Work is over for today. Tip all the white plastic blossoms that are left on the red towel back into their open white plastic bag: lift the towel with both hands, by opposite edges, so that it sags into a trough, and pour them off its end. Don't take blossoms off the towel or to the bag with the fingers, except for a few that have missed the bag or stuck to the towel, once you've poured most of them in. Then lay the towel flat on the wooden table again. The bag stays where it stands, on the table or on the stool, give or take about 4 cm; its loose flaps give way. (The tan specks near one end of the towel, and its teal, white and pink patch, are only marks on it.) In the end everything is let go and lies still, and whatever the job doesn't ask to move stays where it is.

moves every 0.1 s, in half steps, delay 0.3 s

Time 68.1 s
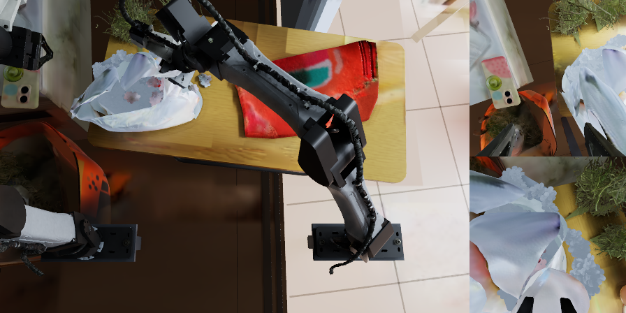C576 R463689344448583523539499592022 L409655336509592537598498481070

R461520512507506520500
R457510512509504520500
R455490512509500522500
R462484506507500518500
R468478505505498516500
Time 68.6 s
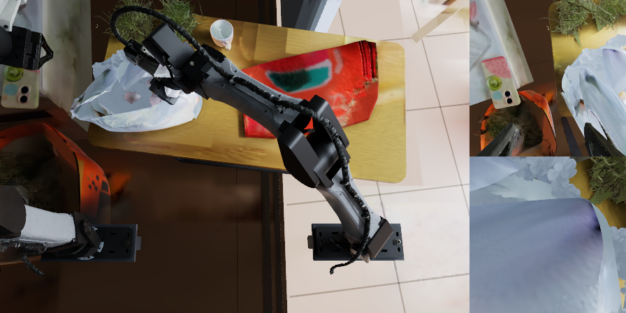C576 R458703342452584525547501588022 L409655336509592537598498481070

R472478501503498514500
R474478499503498514500
R476478497503498514500
R476478497501498512500
R478478495501498512500
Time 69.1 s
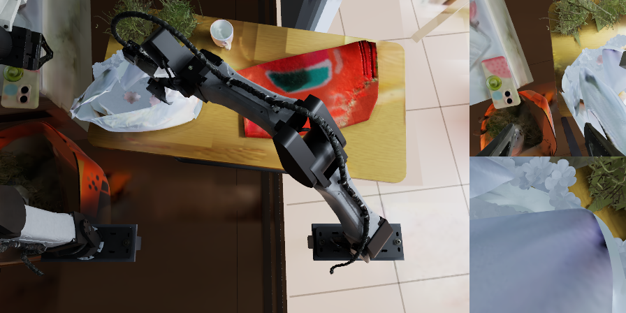C576 R456705343449582528548500588022 L409655336509592537598498481070

R482478495500498510500
R482478495502498510500
R484478495502498508500
R486480497502496508500
R490480500502498506500
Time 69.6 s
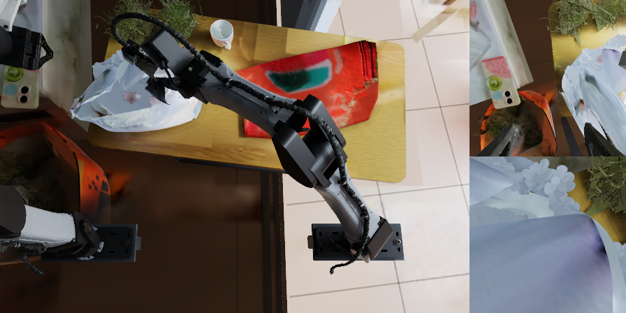C576 R455705344448581529548500588022 L409655336509592537598498481070

R494480504
R496482504
R498484504
R498484504
R498484504
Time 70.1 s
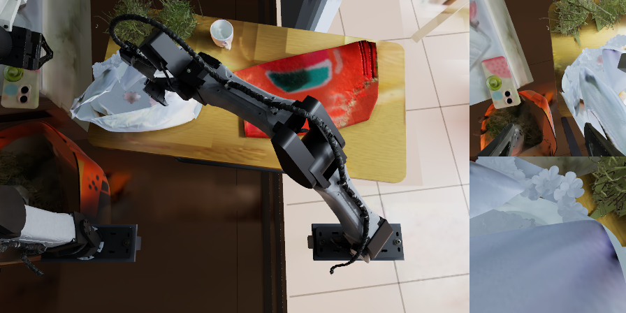C576 R453704343446580528547501588022 L409655336509592537598498481070

R500486504
R500486504
R500486504
R500486504
R500486504
R500486504
R500486504
R498488502
R498492502
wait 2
R502506500
R502506500
R502506498498500500517
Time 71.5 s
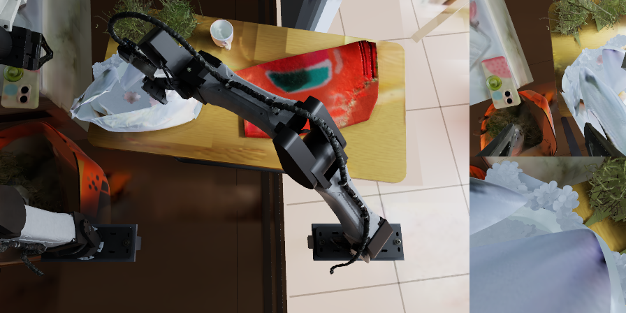C576 R453702343445578529547501588022 L409655336509592537598498481070

R502506498498500500517
R502506498498500500510
R502506498
R502506498
R500506498
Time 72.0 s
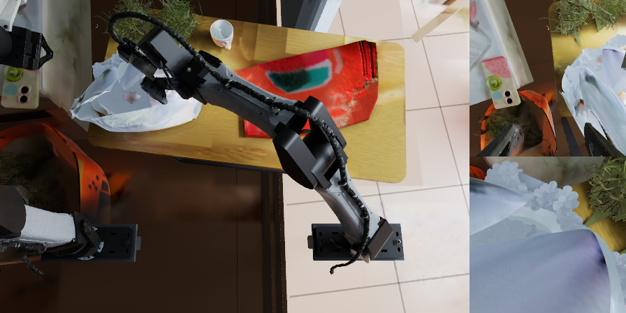C576 R452702343445578529547501588038 L409655336509592537598498481070

R502488496
R504470496
R510434498
R514400501500498500500
R532390505502492500500
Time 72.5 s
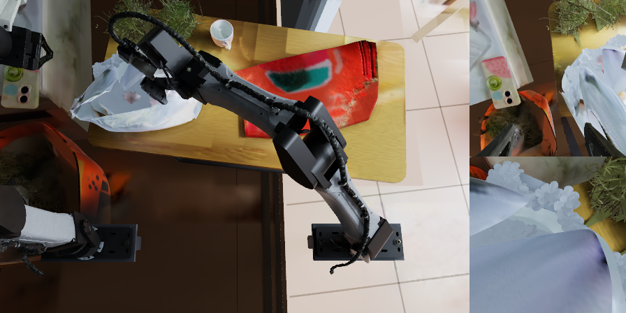C576 R452702343445578528547501588038 L409655336509592537598498481070

R554404508500488500500
R587446516498478496500
R605480521496470494500
R615510519496462494500
R614522513496454494500
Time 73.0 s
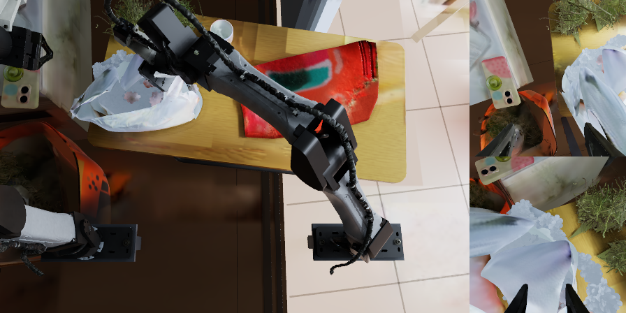C576 R456684344441576528544501590038 L409655336509592537598498481070

R596530504496448496500
R580532498498444500500
R565548487498442502500
R553568482496440502500
R541590480494442500500
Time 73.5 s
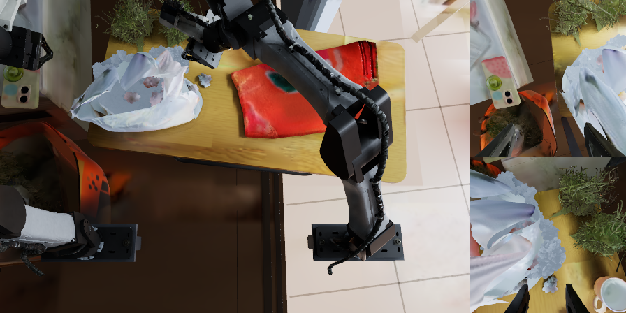C576 R480682354437576516525501597038 L409655336509592537598498481070

R533610479492444498500
R521618479490456498500
R513610479490466498500
R505594480490476500500
R501590480490484500500
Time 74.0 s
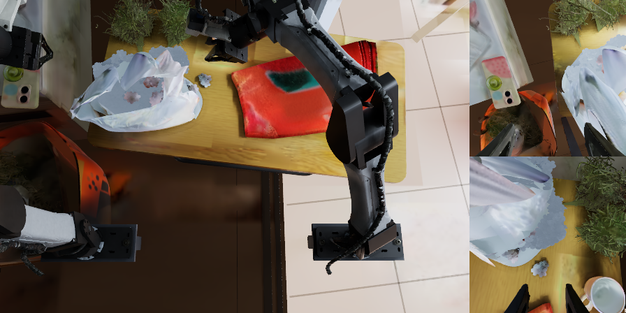C576 R488690355433575501499498600038 L409655336509592537598498481070

R503584482488490497500
R503576484488494497500
R503560488490496498500
R503552486490496498500
R503548486488496497500
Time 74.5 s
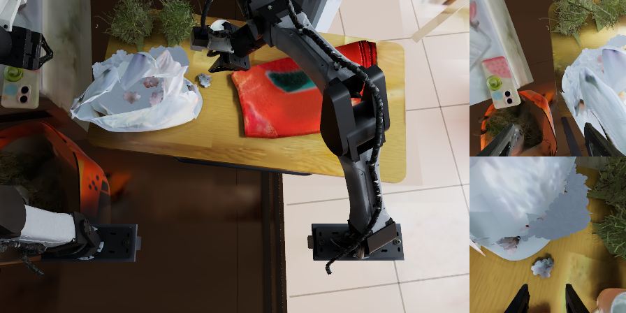C576 R488700354434575494488497599038 L409655336509592537598498481070

R505546484488496497500
R505546484486496497500
R505546482486496497500
R505542484488496497500
R507530486490498498500
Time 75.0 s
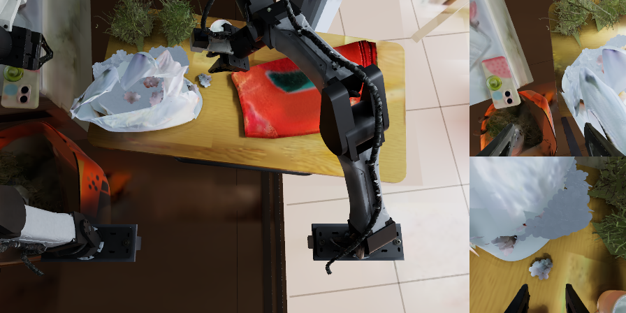C576 R488701354433574494488496599038 L409655336509592537598498481070

R504512492
R504500496
R504498498
hold
hold
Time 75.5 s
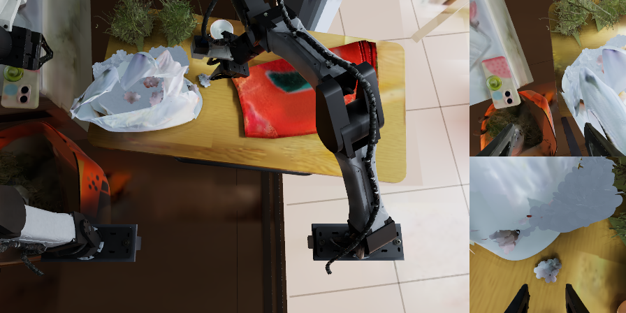C576 R488707352434574489486502599038 L409655336509592537598498481070

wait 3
R498510502
R496520504
R494536504
R492550504
R488554503
R484550505
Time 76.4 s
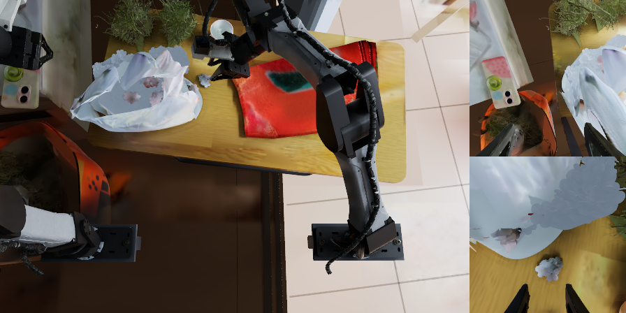C576 R488708352434574489486503599038 L409655336509592537598498481070

R480538505
R478530505
R478522501
R478518499
R482512497
